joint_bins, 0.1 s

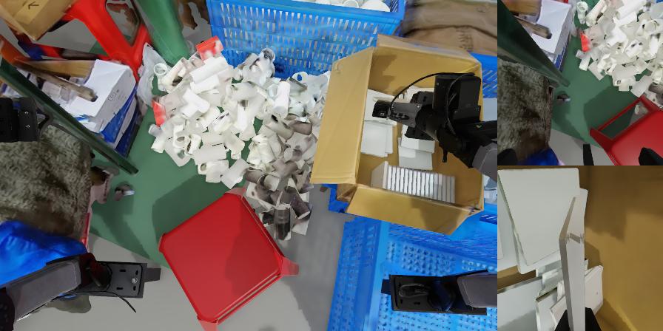R joints 12 92 61 -17 11 -77, 425 -337 115, 66 -5 -75, 74 -7 66, 9. L joints 13 76 99 -83 7 11, 277 447 311, 50 0 -87, 2 -100 1, 92. Camera 46 27 794, 31 3 -95, 4 -100 -2

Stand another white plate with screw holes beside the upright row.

129 123 127 128 128 128 0 128 128 128 128 128 128 255
